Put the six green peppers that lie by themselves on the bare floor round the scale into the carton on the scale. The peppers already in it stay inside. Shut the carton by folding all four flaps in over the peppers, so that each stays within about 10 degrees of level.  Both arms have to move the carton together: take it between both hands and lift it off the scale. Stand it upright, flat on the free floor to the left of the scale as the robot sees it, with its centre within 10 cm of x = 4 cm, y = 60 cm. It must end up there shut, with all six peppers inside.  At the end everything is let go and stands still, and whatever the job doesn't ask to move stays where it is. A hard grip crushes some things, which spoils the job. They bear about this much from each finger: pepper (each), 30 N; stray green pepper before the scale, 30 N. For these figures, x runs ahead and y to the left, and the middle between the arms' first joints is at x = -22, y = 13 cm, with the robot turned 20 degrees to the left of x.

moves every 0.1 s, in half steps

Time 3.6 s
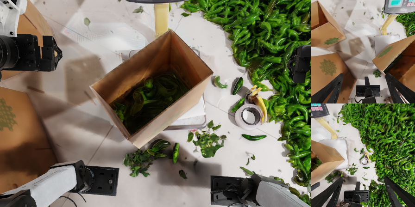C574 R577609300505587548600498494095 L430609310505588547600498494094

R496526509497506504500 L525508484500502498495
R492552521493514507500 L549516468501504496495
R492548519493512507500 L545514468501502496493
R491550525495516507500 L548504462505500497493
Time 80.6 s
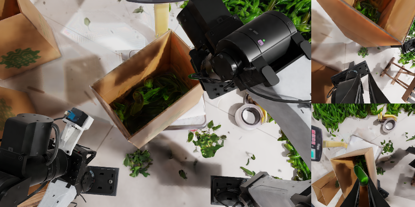C574 R524620301502594533541530414019 L454640257535590524587477457018

R450522529501494494500
R449524531501494494500
R447546541500496492500
R449556541502498490500
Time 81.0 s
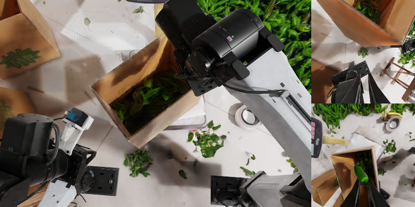C574 R517623304504594534546529416019 L454640257535590524587477457018

R445560545502498490500
R443570544502498490500
R447576543502498490500
R450576539504498491500
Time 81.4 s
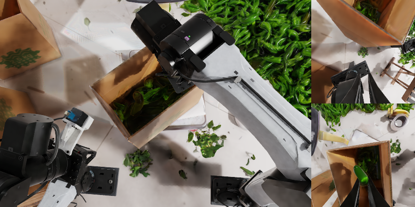C574 R508632309507594535549527417019 L454640257535590524587477457018

R452584530504496491500
R455596522504496489500
R458598518502496488500
R463600515504498491500
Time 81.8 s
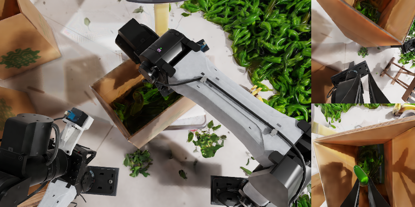C574 R501643311509593537553527420019 L454640257535590524587477457018

R467604512508498491500
R474604507507498493500
R480606510507500493500
R485608515507500495500
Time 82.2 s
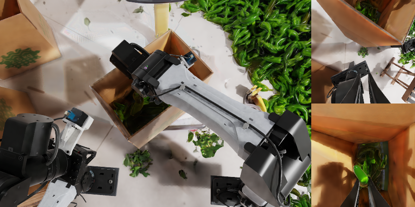C574 R497656310511591539556527422019 L454640257535590524587477457018

R491592517505502497500
R495584515
R497574516
R502560511503500496516
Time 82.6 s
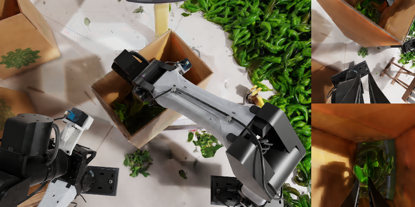C574 R495665312510591541555529422022 L454640257535590524587477457018

R505550505501500496516
R506506499499500494509
R507472495497500493500
R507468493497500493500
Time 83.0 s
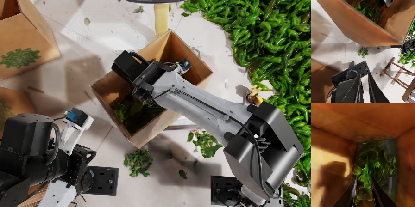C574 R495665313510590542555530422034 L454640257535590524587477457018

R507446497495496493495
R511434494492492490495
R513418496490490490500
R519416506484482489493
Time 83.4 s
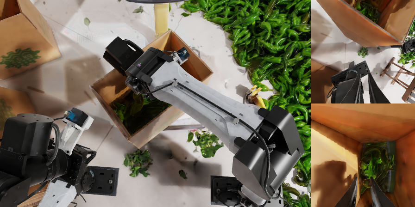C574 R493652314509590543558531424028 L454640257535590524587477457018

R529426509476476485495
R533446510470474484500
R542470514466466483494
R549488511461458482495
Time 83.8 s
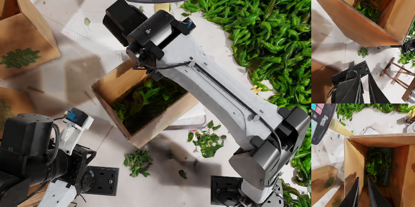C574 R496636320506591540565527429021 L454640257535590524587477457018

R540502503464464485500
R546496503471462494500 L504500513
R554494496475460501500 L510500524
R552492496478460506500 L512500531
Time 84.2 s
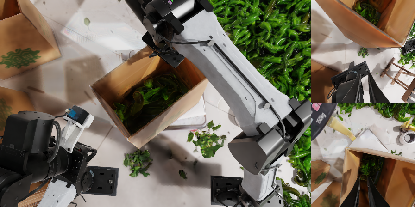C574 R504633323503595531576518437019 L454640259535591523588477458018

R561480510487460514500 L515500539
R562474518492458521500 L516500546
R550482518494460519500 L514500543
R541504532494458519500 L516500546
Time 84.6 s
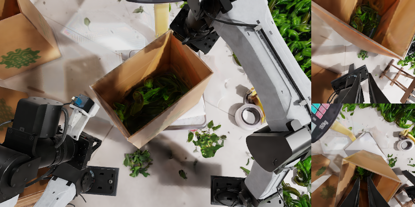C574 R517628327493596527582522447019 L457641265536591522588476458018

R527522540494458519500 L516498546
R518530546494458519500 L514498543
R505530540495466515500 L510496532506500501500
R492544531496474511500 L509494528508500501500
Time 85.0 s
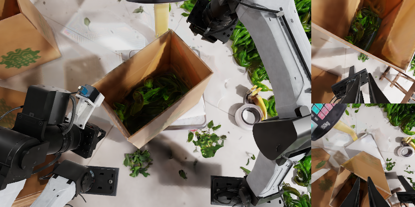C574 R523629333484596524587526457019 L459641270535591522588476459018

R484550519498478510500 L508492524508500501500
R481552515498482510500 L508492524
R485548513498486510500 L506492523
R487534516500490510500 L504492521
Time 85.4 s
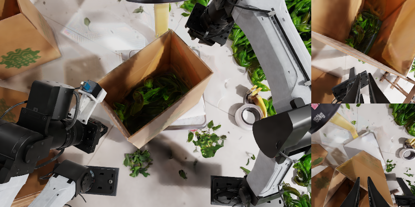C574 R522635333481596521589526463019 L460641273535591523588476459018

R487530514502490509500 L505492517
R492530513500492508500 L505492515
R494530511500492508500 L503490515
R494526511500494508500 L503490515
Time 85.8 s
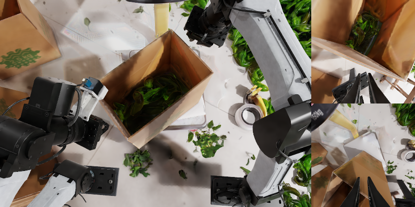C574 R521639334480596521590527465019 L460641275535591523588476459018

R494522509500494508500 L504492513
R495516507500494508500 L502492511
R495512505501494506500 L501492506
R495510503499496506500 L501492504
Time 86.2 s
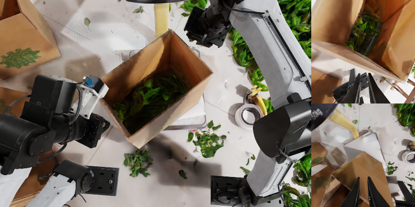C574 R521640335479595522590528466019 L461641276535591523588476459018

R496510501499496506500 L499492504
R496510501499496506500 L499492504
R496508501499496506500 L499494504
R498504502 L500496502
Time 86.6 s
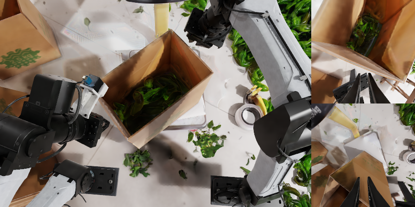C574 R521641335477595521590529467019 L461641276535591524588477458018

R496500501
hold
hold
hold
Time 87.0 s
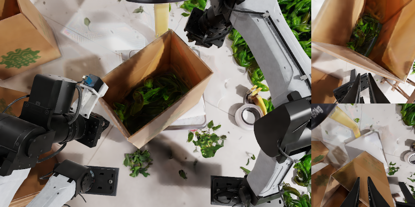C574 R520641335475595521590530468019 L460640276535591524588478458018

hold
R477502481 L521500516
R454502461 L543500532
R439506448 L558510550
R430504448 L558518558
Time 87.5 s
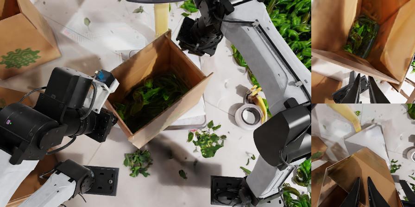C574 R514643329475595518591530470019 L467641280535591522587478455018

R441516458504506499500 L554528559502492498500
R451528468504510499500 L552534557505492497500
R460544476504510499500 L544544549505492497500
R465550483506510499500 L537556542503494496500
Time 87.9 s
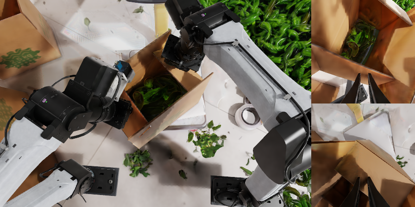C574 R505650321475595516591529470019 L475646287535591522587477456018

R473548493508510500500 L525566529
R479544502510510500500 L518564522
R488522512510508502500 L512546514
R492514513508506501500 L506528509
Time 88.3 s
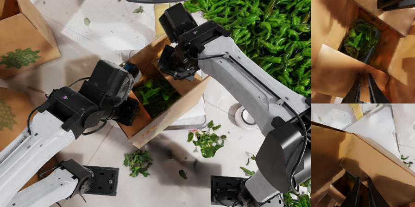C574 R503655319475595519590530469019 L478654290536591523587476457018

R494492511 L501494506
R497468506503502496500 L495472503498496502500
R504438491503490494500 L488442510492486500500
R508410477506478491500 L480418519486478499500
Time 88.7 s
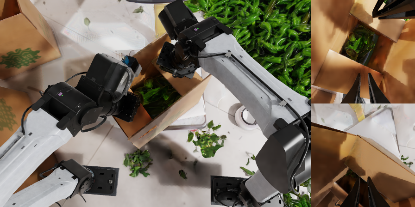C574 R503651319474594520590531470019 L479646293537589526588475459018

R518414461507464487500 L470428521476468499500
R526422446507456485500 L459448521469460500500
R530438438507452483500 L459470513464458499500
R530448438507450483500 L461478511464456495500
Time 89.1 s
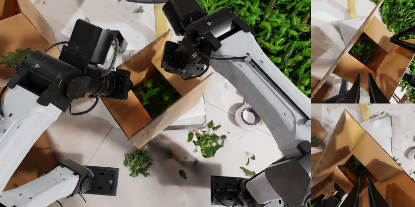C574 R506640313474595519596528490019 L475634300534590527593471478018

R527450442507448485500 L463478513469456494500
R527452444507446485500 L464476518471454492500
R527454442507446485500 L467482522471454491500
R525454442508446487500 L467488524469454490500
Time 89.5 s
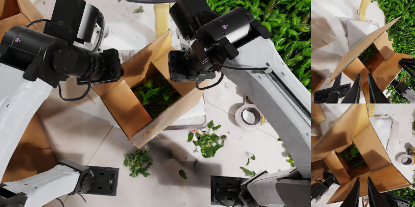C574 R510634305476596516596522515019 L470628306532591526594466503018

R528460438508446487500 L465500526465454491500
R528466436508444489500 L464506528463456493500
R531484431506444489500 L463516526460460495500
R534504427502444488500 L463524524458462496500
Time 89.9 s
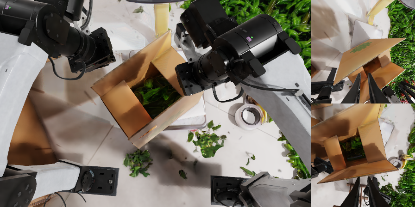C574 R514628296475596516590517540019 L464627314529593521590466528018

R534526425502444488500 L464538520456462498500
R532538429502444490500 L466548518453464499500
R518556448503454493500 L475566503457470500500
R503566474505462497500 L483578491464474499500
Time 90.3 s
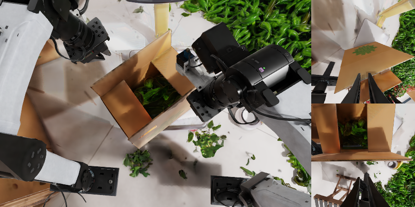C574 R520635285478597510578512561019 L460634320526596510584472547018

R472550519504474501500 L510560457472482499500
R449526554504484503500 L532542437480488498500
R446504559506492503500 L533518443488492498500
R441504564505496505500 L542508437496496497500
